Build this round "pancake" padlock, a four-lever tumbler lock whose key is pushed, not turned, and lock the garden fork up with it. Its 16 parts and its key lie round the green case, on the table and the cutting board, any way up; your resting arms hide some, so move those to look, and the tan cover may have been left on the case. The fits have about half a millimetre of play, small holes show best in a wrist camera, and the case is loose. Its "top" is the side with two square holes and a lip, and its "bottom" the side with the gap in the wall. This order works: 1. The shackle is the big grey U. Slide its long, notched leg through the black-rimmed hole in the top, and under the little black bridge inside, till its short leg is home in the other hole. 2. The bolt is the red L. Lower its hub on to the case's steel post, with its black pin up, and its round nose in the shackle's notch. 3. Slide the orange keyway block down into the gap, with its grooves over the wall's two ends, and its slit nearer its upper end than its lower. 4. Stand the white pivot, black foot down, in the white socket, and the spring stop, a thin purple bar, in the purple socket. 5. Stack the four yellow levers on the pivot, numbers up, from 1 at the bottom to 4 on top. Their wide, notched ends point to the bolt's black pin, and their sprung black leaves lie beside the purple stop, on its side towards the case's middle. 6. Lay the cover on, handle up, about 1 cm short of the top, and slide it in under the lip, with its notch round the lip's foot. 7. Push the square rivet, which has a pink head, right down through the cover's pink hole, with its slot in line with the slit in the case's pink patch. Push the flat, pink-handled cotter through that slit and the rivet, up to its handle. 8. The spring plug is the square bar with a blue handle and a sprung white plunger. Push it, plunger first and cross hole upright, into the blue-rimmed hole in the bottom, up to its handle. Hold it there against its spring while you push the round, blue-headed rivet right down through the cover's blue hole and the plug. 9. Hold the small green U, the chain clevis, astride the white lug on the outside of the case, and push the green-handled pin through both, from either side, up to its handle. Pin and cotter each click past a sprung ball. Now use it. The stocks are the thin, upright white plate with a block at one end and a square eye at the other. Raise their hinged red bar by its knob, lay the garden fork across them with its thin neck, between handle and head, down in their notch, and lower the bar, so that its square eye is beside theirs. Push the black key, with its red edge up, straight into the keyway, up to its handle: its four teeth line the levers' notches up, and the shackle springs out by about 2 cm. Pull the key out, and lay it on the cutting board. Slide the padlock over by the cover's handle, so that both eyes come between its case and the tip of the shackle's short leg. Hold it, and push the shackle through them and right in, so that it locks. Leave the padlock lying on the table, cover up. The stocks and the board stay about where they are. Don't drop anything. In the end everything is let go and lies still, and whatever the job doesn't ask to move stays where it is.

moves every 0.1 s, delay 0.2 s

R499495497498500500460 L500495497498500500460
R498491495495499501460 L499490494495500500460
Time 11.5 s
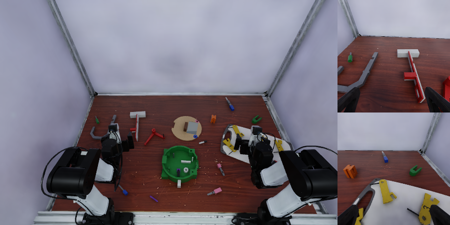C550 R593691377518525595598492483095 L438693383496527596600500504096

R497485493494499501460 L499483491493500500460
R496486493492499501469 L500481491492501500467
R496492492488499501478 L501486491489501500477
R496497490485499501493 L501492489486501500492
R496496488483499502500 L501493487484502500500
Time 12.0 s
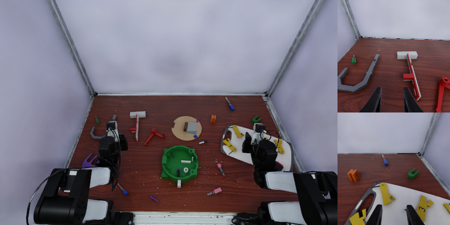C550 R593683374518527595598492484025 L438685380496530595600501504026

R495495487483498502500 L501490486484502500500
R494493485482498502500 L501487484483502500500
R494492483481498503500 L500486482483501499500
R493489481480498503500 L499484479482501499500
R493486479479498503500 L499483477481501500500
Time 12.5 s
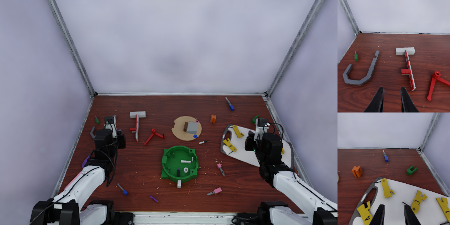C550 R592676371517540590599491486025 L439678375498544590600501502025

R493484476478497503500 L499481475480502500500
R493483474477497503500 L500479474480502500500
R492481471477497504500 L500477471479502500500
R493480469476498504500 L500475469478502500500
R493480468474498504500 L500474467476502500500
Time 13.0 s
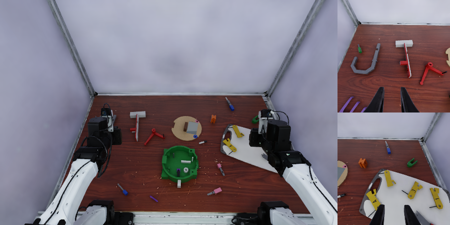C550 R590664365514558581599491490025 L439666369499560580600501500025

R493480466473498504500 L500476465475502500500
R492478464472498504500 L500477463474503500500
R492477461472498504500 L500477460474503500500
R493479461473498503500 L500478461475503500500
R493482461474498503500 L501479461476503499500
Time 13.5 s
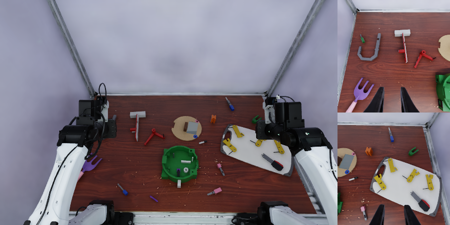C550 R588650359510576564600493494025 L439651361500577564600502498025

R494494467480498503500 L501490468481502499500
R495502474486499502500 L500499475486501500500
R496507479490499502500 L500506481491501500500
R497504487494500501500 L500503489495501500500
R497501492497500501500 L500499494
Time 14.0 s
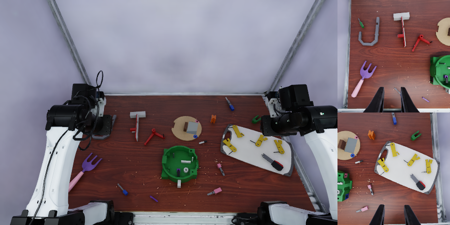C550 R587645351507587548600494497025 L439645353501588548600501496025

R497499494 L500498496
R498498496 L500497497
R499497498 L500497499
R500497499 L500498500
hold
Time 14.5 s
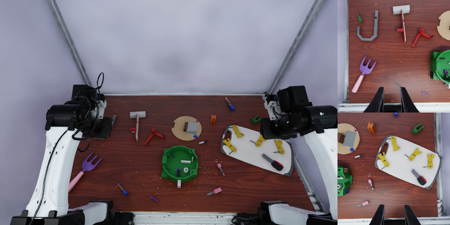C550 R586645349507589545600494497025 L439645351501589546600501495025

hold
hold
L499503508500500500509
L497506515499500500509
L494513527498500501506
L492518537498501501500
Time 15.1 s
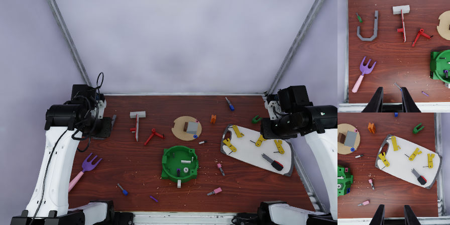C550 R586645349506589545600495497025 L438646352501589545600501496033

L493516537
L492518537500502501500
L492519538501502501500
L491522539500502501500
L489526539499502501500
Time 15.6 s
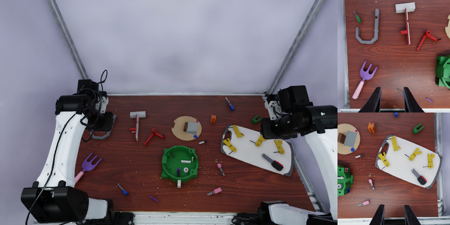C550 R586645349506589546600495497025 L435654364500592540600502495034

L488528538
L488528537500502500500
L488529535500502500500
L487533533499502500500
L487533532499502501500
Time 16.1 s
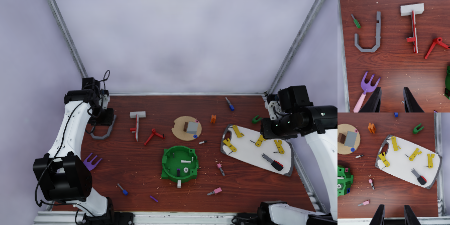C550 R586645349506589546600495497025 L430666377500594535600502494034

L486534530499502501500
L486536528
L486536527500502500500
L486538524499502500500
L486542521498502499500
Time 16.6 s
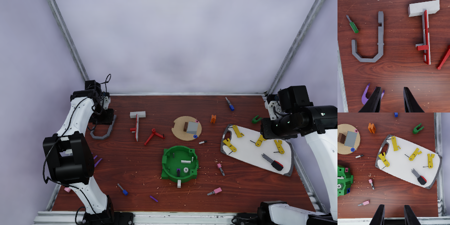C550 R586645349506589546600495497025 L424679387500595532600502493034

L486544520497502499500
L487542517
L489538514499502500500
L491532512499502500500
L493528508
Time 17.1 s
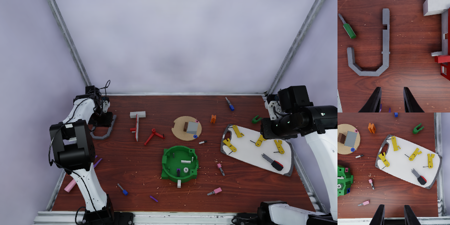C550 R586645349506589546600495497025 L418694394501596528600501492034

L495526505
L496522504
L498520502498501499500
L499521500
L499521499497501499500
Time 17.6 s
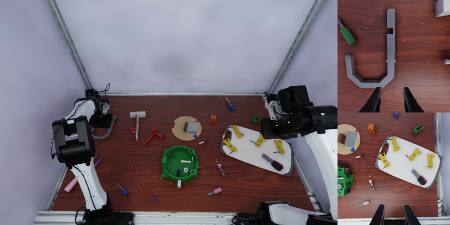C550 R586645349506589546600495497025 L416700397501596529600502491034

L499519500
L498519499
L499517499
L500516498
L501514496497500498500
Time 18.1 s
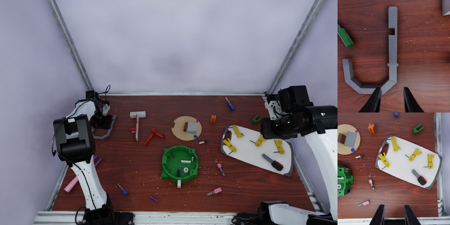C550 R586645349506589546600495497025 L414703398501596528600502490034

L502513496497500498500
L502513495497500498500
L502512496497500499500
L502511496
L502508496
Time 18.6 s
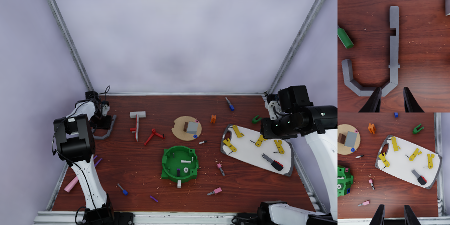C550 R586645349506589546600495497025 L414705398502596527600501490034

L502504497
hold
hold
hold
L502507503501501500500
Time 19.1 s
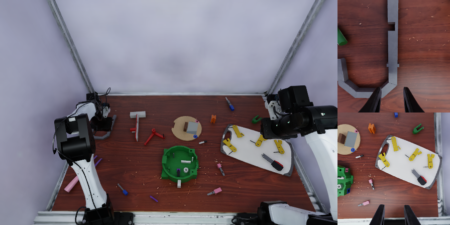C550 R586645349506589546600495497025 L415707397502597525600500490034

L503513505502501501500
L502513505
L501514506
L501511507
L501510507
L502508505
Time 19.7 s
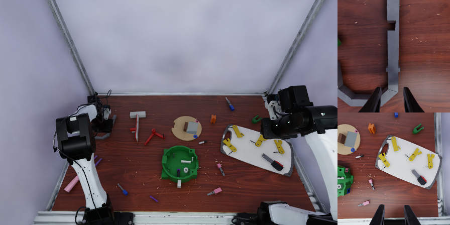C550 R586645349506589546600495497025 L414712398502596526600501490034

L502507504
L501507504
L501509503
L501510503
L502507502
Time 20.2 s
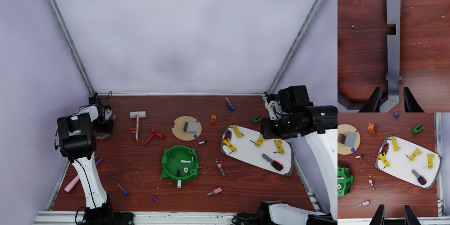C550 R586645349506589546600495497025 L414714399502596527599501490034

L502504502
L502501502
L501501501
hold
hold
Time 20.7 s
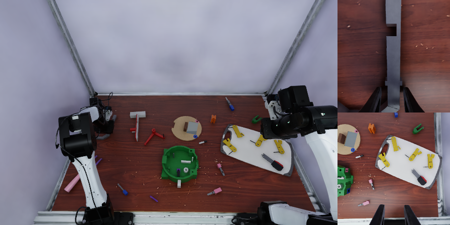C550 R586645349506589546600495497025 L415716400502596527599501490034

hold
hold
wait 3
L500500500500500501467
L500500500500500501467
L500500500500500500486
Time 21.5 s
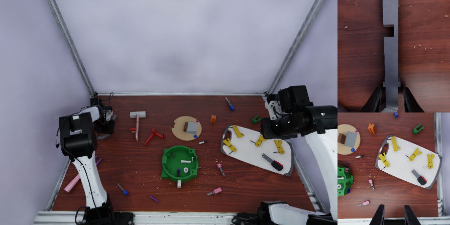C550 R586645349506589546600495497025 L415716400502596527599501489015

L500500500500500500486
L500500500500500500486
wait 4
R493504506498501500500 L501488500
R487508512497501500500 L501477499
R478514519496503499500 L506470494500505500490
R473518524496505498500 L512463490500510501490
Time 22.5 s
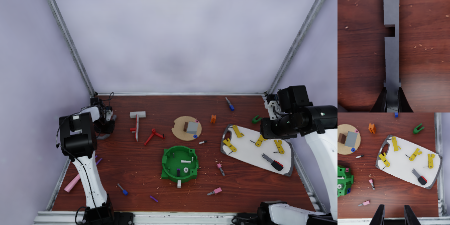C550 R584646349505589545600495498025 L415716400501596527599502489016

R472517524497506498500 L515458488502514502490
R472517522498508497500 L517459487503517502490
R471516520500509496500 L518465484503518502490
R468516519501509496500 L519473481502519501490
R479510514501508497500 L516480485501515500490
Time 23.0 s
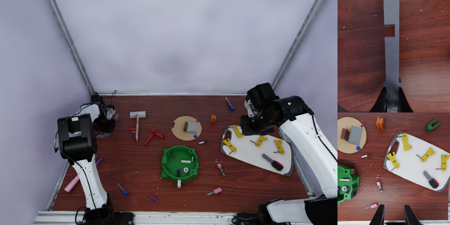C550 R571654357507592538600493498025 L419708395503597525597503477016

R480510512502508497500 L516480486502516500490
R476511510503508496500 L516479486503517500490
R466515510503506495500 L519478482503519500490
R475513509502506496500 L516478488503515500490
R477513508503507495500 L516478488503515500490
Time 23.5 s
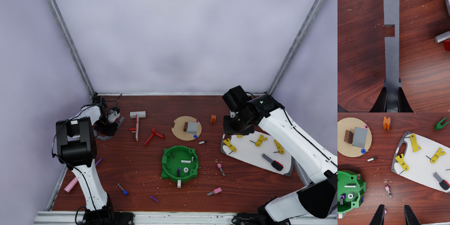C550 R558660361511592537599490495025 L424706388506597522592504460016

R476512505505507495500 L516480486503516500490
R467514503506506495500 L518481480502518500490
R476513503504505496500 L515482485503515499490
R478513502505506496500 L515482486503516499490
R476513501506506495500 L516484484503517499490
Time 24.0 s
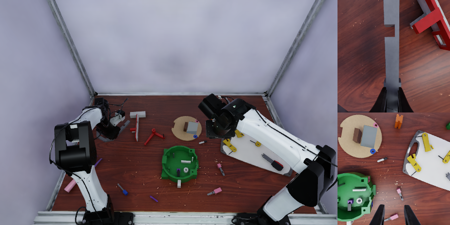C550 R544667361515591539599486493025 L428704382508597521584505446016

R468516498507505495500 L518484480502519499490
R475514498506504495500 L516484485502515499490
R478514497507504496500 L515484485503516498490
R477512496508505496500 L515486483503517498490
R471517492509504495500 L517487478502519498490
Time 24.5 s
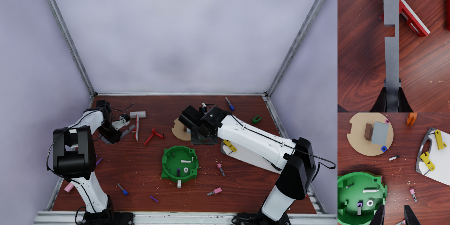C550 R533672359518589542598484491025 L432702376511598519574505433016

R478516493506503495500 L515486484503515498490
R480515493507504496500 L515486484503515498490
R479513491509504497500 L516488482502516498490
R474516488510504496500 L517489478502519498490
R479514490508502496500 L515489483502515498490
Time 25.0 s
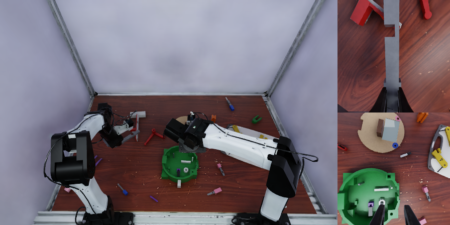C550 R521678355519586548598484489025 L435702369513598516561505421016

R481513489509503497500 L514490483502516497490
R481512488511503498500 L514491482502517497490
R477515484512502497500 L516492477502519497490
R482514486510501497500 L514491481502515497490
R483514486510502498500 L514491482502515497490
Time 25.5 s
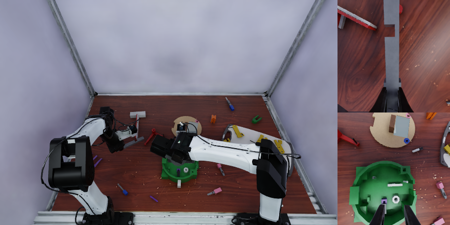C550 R509684347518582555598485490025 L438703362516598513546504411016

R484512485511502499500 L514493481502516497490
R481516481512502499500 L516495476501518496490
R485514484510501498500 L514493481501515496490
R486514482511500499500 L513493482502516496490
R486512482512501500500 L513495480502517496490
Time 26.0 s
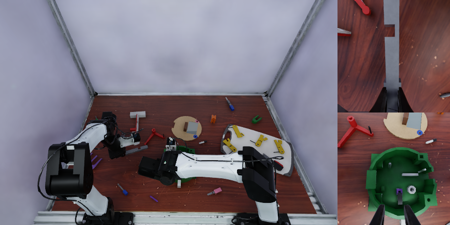C550 R499691338515577561599487491025 L441704355518598509531503405016

R484515477514500500500 L515498476501519496490
R488514481511500498500 L513495482501515496490
R490514480511499499500 L513497482501515495490
R489511481512500501500 L513499479501517495490
R488512478513499502500 L514502475500518495490
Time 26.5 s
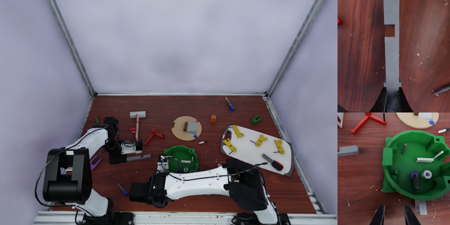C550 R492697328511573568599491493025 L444705349520598506515503401016

R492511483511499500500 L513498483501515495490
R496509487510499500500 L514501486501513495490
R499506493510500500500 L516505488501511495490
R500506493510500499500 L517508486500511495490
R502508493509500498500 L515505490500509495490
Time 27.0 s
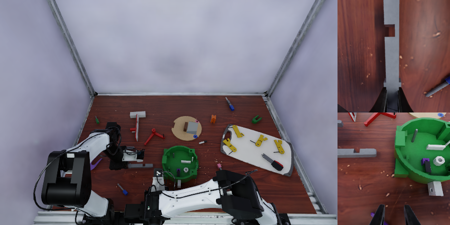C550 R486700320505568573600498495025 L446709342522598499499500400016

R504507496508500496500 L514502496501506495490
R505503501507500496500 L513502498501504495490
R506501504506501496500 L513503497501503495490
R506501504506500496500 L513504496500501496490
R506501504506500495500 L513503497500501496490
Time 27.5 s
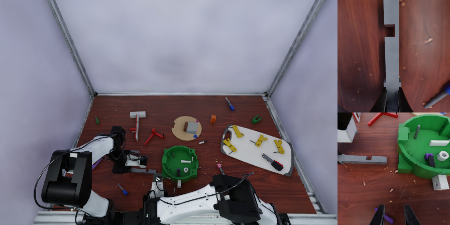C550 R485702317503566575600500495025 L449713340523597498491500400016

R507501504506500495500 L513503498499500496490
R507502503505500495500 L511502498499499496490
R506502502504500496500 L508500498499499496490
R505501501502500497500 L507498497499499496490
R503500500 L506497497499499496490
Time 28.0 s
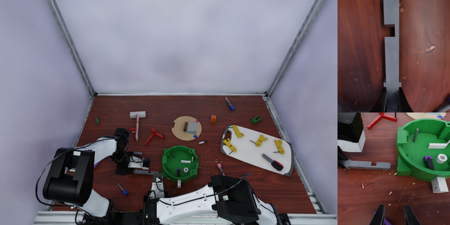C550 R486702318505563578600498495025 L452715340523597499490501401016

R502500500 L506497496499500496490
L505497496498500497490
L505497496498500497490
L505497496498500497490
L504497496
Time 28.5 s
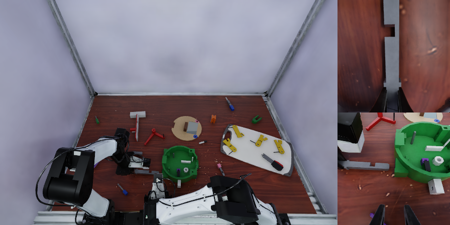C550 R487701318506562578600497495025 L453715340524597499490502400016

L502498497
L501498499
hold
hold
L500498502
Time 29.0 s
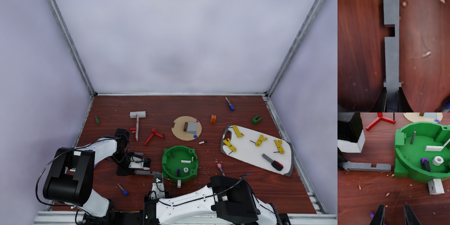C550 R487702318506562578600496495025 L454715339526596497491499400016

L500498502
L500498502
L500498503
L500499503
L500499503
L500499502
L500499502
L502498503
L505498504501499500490
L506498504
L506500502
L504500502
L502501502
